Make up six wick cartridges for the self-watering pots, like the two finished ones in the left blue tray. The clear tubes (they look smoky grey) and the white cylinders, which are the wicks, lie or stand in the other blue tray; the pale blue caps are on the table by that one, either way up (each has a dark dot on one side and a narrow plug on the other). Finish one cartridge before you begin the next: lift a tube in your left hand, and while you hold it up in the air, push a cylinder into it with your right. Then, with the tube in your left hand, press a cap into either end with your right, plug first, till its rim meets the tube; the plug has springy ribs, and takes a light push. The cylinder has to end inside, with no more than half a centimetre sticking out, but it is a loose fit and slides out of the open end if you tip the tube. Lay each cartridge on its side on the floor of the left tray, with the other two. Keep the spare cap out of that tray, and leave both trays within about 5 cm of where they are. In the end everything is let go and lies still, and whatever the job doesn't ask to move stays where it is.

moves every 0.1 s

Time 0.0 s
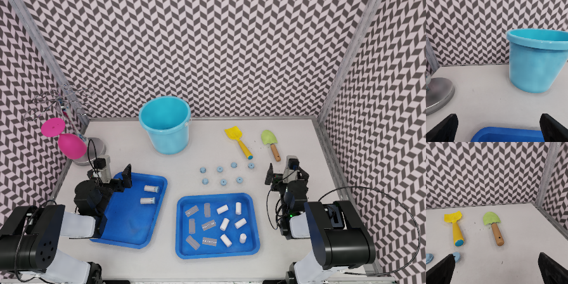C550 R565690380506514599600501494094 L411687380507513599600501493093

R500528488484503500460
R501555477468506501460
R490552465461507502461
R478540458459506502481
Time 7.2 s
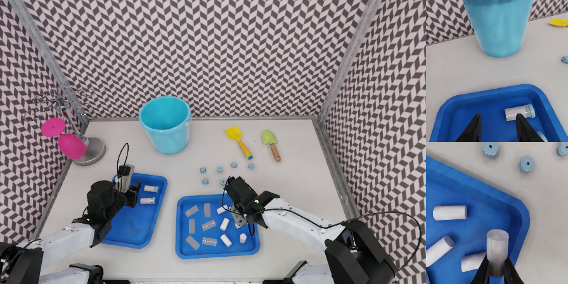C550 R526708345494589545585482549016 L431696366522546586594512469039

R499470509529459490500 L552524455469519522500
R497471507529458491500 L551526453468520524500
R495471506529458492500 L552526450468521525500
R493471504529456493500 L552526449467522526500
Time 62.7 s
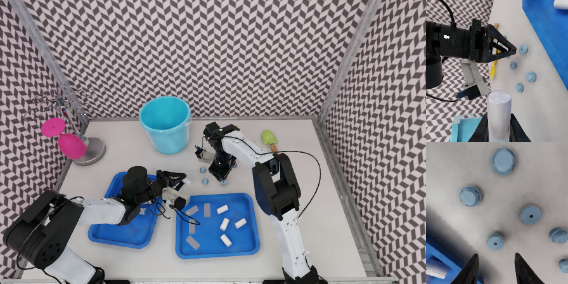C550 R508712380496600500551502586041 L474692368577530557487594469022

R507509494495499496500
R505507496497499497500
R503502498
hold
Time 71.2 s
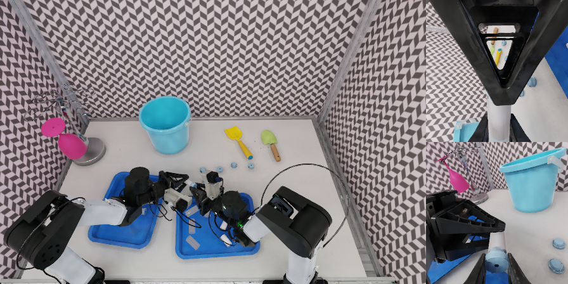C550 R480691360424511564564527572024 L476692367578529555486594469022

L502500494479497485500
L505500493490501493500
R500502500 L508499492503505502500
R500503500 L509498491508506505500
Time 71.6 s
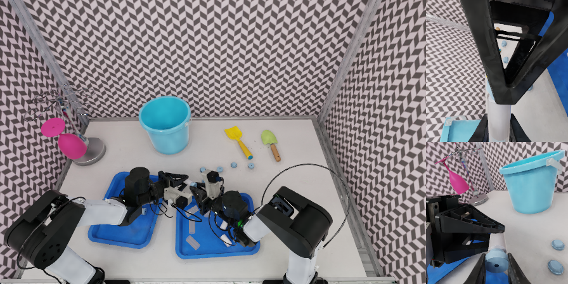C550 R480691360424511564564527572024 L476693366578530555493592461022

R500503500 L509498491508506506500
L510497490507504505500
L510497489506504505500
L509497490504504503500
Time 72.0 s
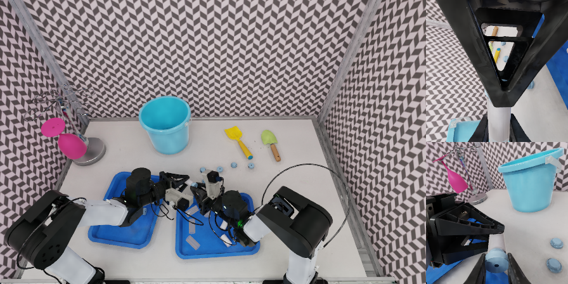C550 R480692361425512565565527571024 L476693366577531557488593466022

L509497489503504502500
R499499499 L508496489502505502500
R499499498 L508496489502505501500
R499499498 L508496489502505501500
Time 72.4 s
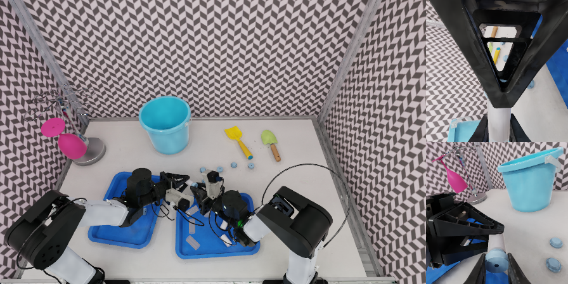C550 R480692361425512565565527571024 L477693366576531557487593466022

R499499498 L508496489502505501500
R499499499 L507497490501505501500
R499499499 L507498490500505500500
L507499491500504500500
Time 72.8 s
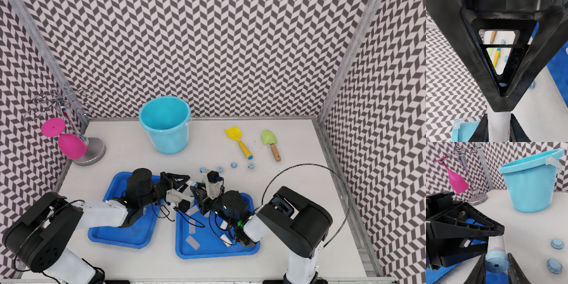C550 R480691360424511564565527571024 L477692366576531557486594468022

L505500493499504499500
L505500493499504499500
L505499494499503499500
L505499494499503499500
L505500494499503499500
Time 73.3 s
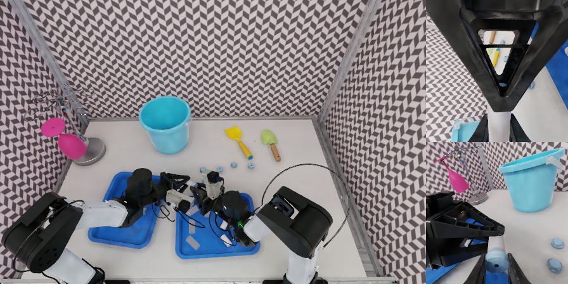C550 R480691360424511564564527572024 L477692365576531557485594468022

L504499495499503499500
L504499495500503499500
L504499495500503499500
L504499495500503499500
L504499495500503499500
L504499495500503499500
L504499495500503499500
L504499495500503499500
L504499495500503499500
L504499495500503499500
R499500500500501500523 L504499495500503499500
R499500501500501500523 L504499495500503499500
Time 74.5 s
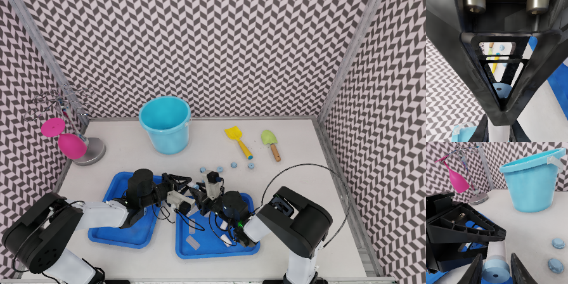C550 R480691360424511564564527572039 L480692362580531551484593468022

R500500501500501500514
R501502502 L487501515501492500500
R501502502 L486501515501492501500
R501502502 L488501514501492501500
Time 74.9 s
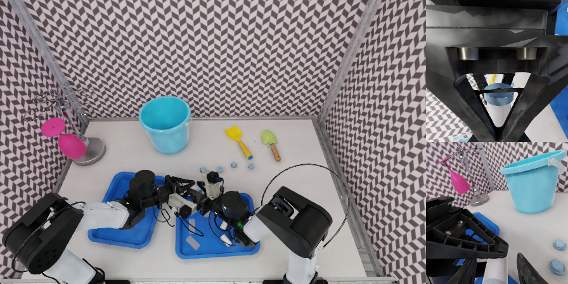C550 R480691360424510564564527572046 L482692360582530549484594469022

R501503501 L489501513501493501500
R501502501 L492502509500494501500
R501502501 L495502506500495501500
L497502504500497501500
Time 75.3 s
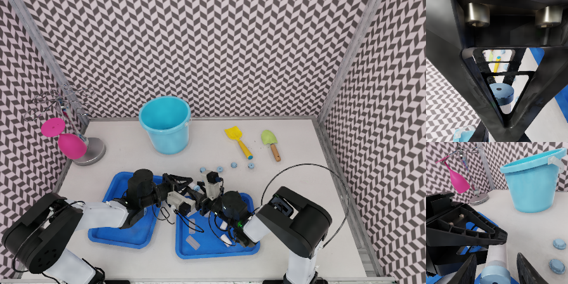C550 R480691360424511564564527572046 L480691363580530553485594469022

L498502502
L499502501
L500502500
L500502500
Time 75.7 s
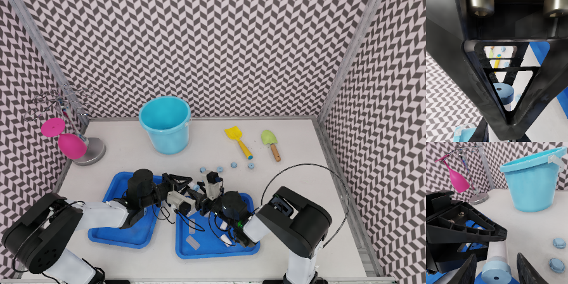C550 R480692360424511564564527572046 L479691363579530554485594469022

L500502499
L500502499
L500502499
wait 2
R506498495 L498502501
R512497489 L496502502499502500500
R520498481499500499500 L491509506496501501500
R526496475 L487516507494500503500
R524510476494499494500 L484527496486499508500
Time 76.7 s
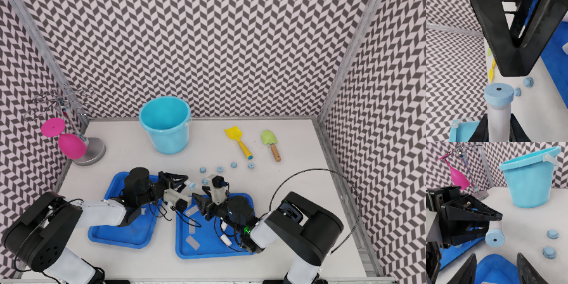C550 R485691355424513564565527571046 L475693366577532555486593465022

R520529478489499489500 L481535485479499512500
R524543471481497481489 L471533471473497516500
R531553462474495475489 L460525463470494519500
R535539455472494473494 L449516459467491521500
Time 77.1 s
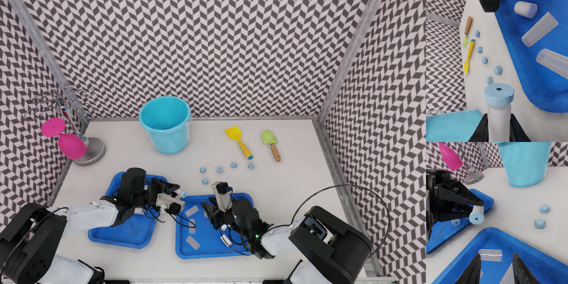C550 R492698347427532560568528568036 L465700359568554549477580444022

R534530452470492472500 L443515456465489524500
R534531451467491468500 L439517455462488526500
R533532451464490466500 L436519450459488527500
R535536449461490463500 L435519450458487527500
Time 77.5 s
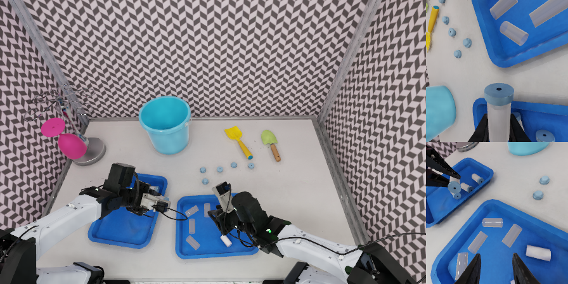C550 R498698338434561545570528566036 L448701351548580537475553419022

R538535446460490462500 L434515450459487527500
R537531447461490463500 L440513456462489524500
R535528449462490465500 L445514461465490522500
R530526454465491469500 L457517467471493517500
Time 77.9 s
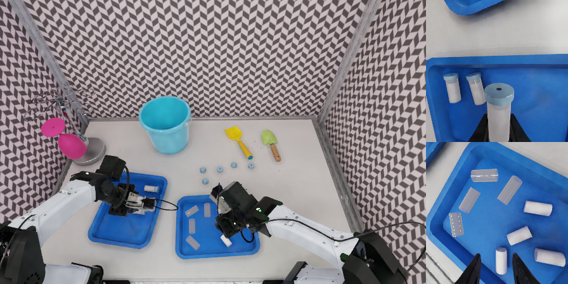C550 R506705329458589516575524561036 L430705344525596515483520404022

R525523459468492472500 L468516472476496513500
R520521466474493478500 L481512477483499508500
R515519471479494484500 L489508482488501505500
R513515475485495490500 L495502486492502502500
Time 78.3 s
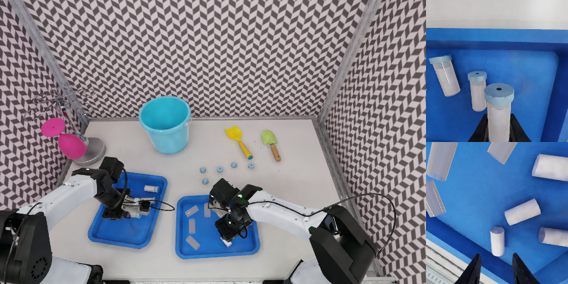C550 R510712322478597493578521559036 L424709340517598504487506401022

R509510479489496494500 L497501488494503502500
R506504484492497497500 L498500488494503501500
R504502486494497498500 L498500488494503501500
R504501487494497499500 L499500488494503501500
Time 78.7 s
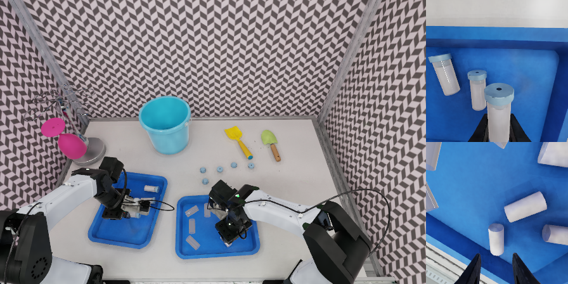C550 R511713321481598490578521559036 L424709340517599503487506401022

R503501487495497499500 L499500488494503501500
R504501487495497499500 L499500489494503501500
R504501488495498499500 L499500492496502501500
R504501489495498499500 L500499496
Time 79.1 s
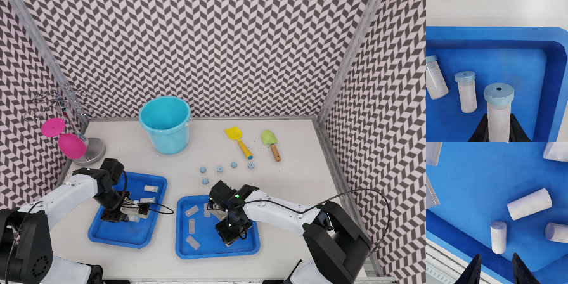C550 R511713320481598488577522560036 L424710337516599498485500401022

R503501492496499499500
R503501494 L501498502
R502501497 L501498503
R501501498 L500499502
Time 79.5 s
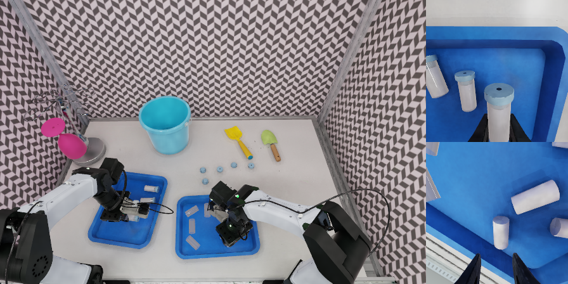C550 R512713318482597485577523560036 L424709337516599498484500401022

R501501499
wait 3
R498503502501500501500 L501504504502500499500
R496505504502500502500 L502507508504500499500
R496511504 L502515507503500499500
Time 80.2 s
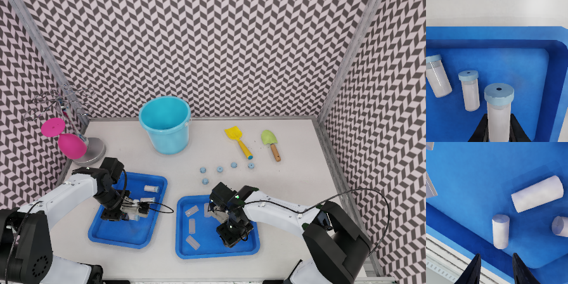C550 R512714317482597485577523560036 L424709339516599500484502401022

R496515504 L502523504
R497517503501500501500 L501528498
R497516503 L500528496499500500500
R497512503501500501500 L500522497
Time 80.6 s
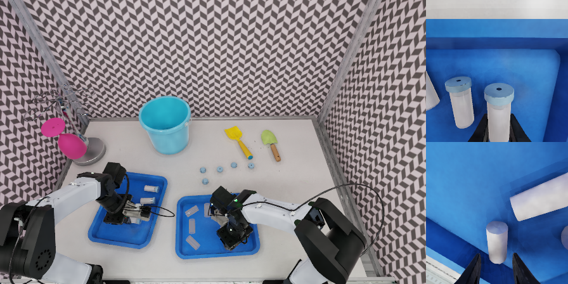C550 R513720317483597484577523559036 L424716338516599498484501401022

R497509503 L500518498499500500500
R496505504 L501512499
R496502503 L501508499
R497502503 L500506498
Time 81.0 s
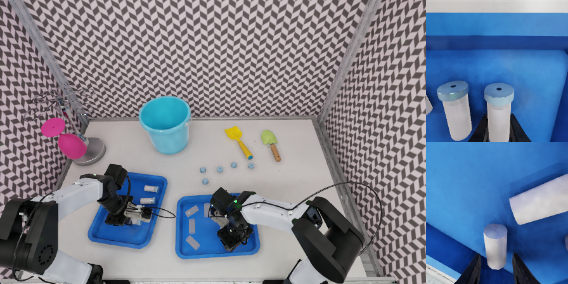C550 R513721316483597484577523559036 L424719338516599498484501401022

R497502503 L500505497
R497502503 L500505497
R497502503 L500505497
R497502503 L500504497
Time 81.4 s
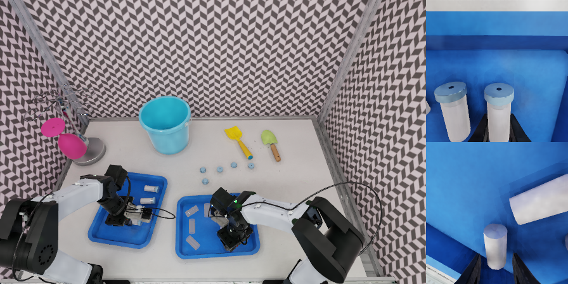C550 R513721316483597484577523559036 L424719337516599498484500401022

R497502503 L500503498
R497502503
R497502503
R497502503
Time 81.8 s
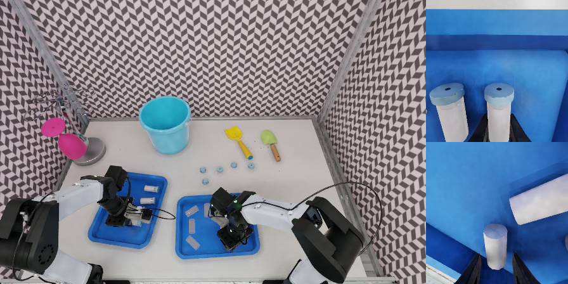C550 R513721316483597484577523559036 L424720337516599498484500401022

R497502503
R497502503
R497502503501500501478 L500500500500500500514
R497502503501500501478 L500500500500500500512
R498501502501500500488 L500500499500500500508
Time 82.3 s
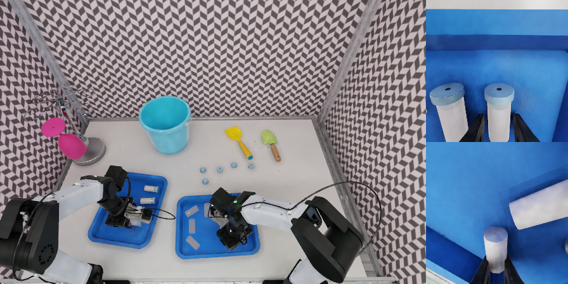C550 R513721317483597485577523560016 L424720337516599498484500401034

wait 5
R502500498499500499500 L500499499
R504500496498500498500 L500499498499500500500
R506495496498498497500 L499497495498500500500
R509490496499497496500 L499495492496500500500
R507479506505491497500 L499486492496498500500
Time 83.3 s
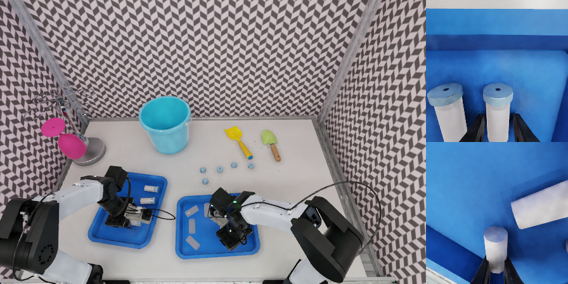C550 R513721317484597484576523561015 L424720336516599497484499401034

R506468517511486498500 L499478491495496501500
R504460534521479500500 L503467499498487500500
R504457546529473502500 L507460508502480500500
R509462551533469501500 L518464509503470500505
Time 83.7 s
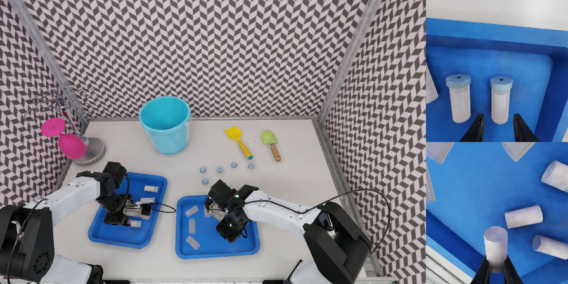C550 R512712325484599498561512578015 L425712337516599498495499400035

R512466555536467499500 L526471507503462500505
R511468557538466499500 L535482501501455500500
R509468558540465500500 L539489499500450500500
R509469556540464500500 L541492501501445500500
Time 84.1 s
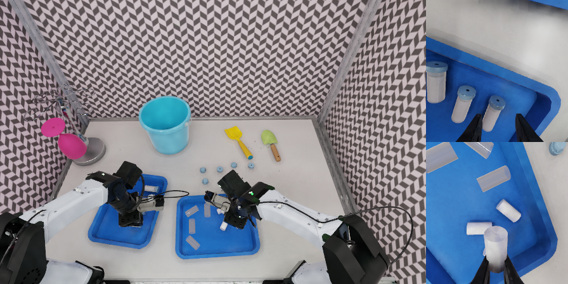C550 R515705341478595525534484593015 L437708335513599503529499404038

R508467556541464500500 L542494503503442500500
R505464557543463500500 L543494504504440499500
R503460556544462501500 L546495504504440499500
R504461554544463501500 L546495506504441499500
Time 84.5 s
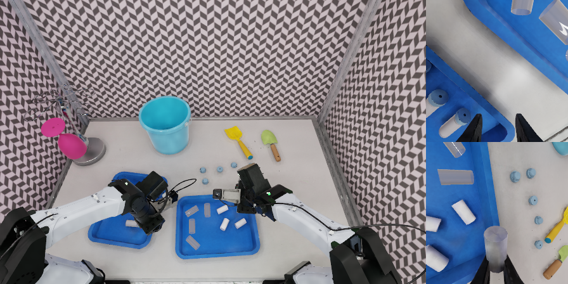C550 R519699357468582547504452587015 L451709330507600507570500429038

R507462552543464501500 L546495507505442499500
R509467547538470500500 L546494507506443499500
R510472542533474500500 L546494506506444499500
R506479531524480500500 L547495507506450498500
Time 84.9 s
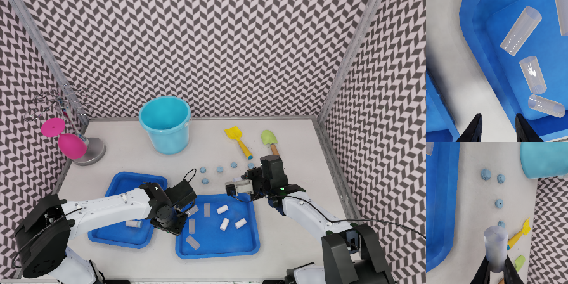C550 R525694371455566560484428568015 L467709329501599512595503469038

R504484521517486500500 L545497507505455498500
R499484511512490501500 L535501506505465499500
R498484507509494501500 L527504506504473500500
R498485504507496502500 L513505505503482502500
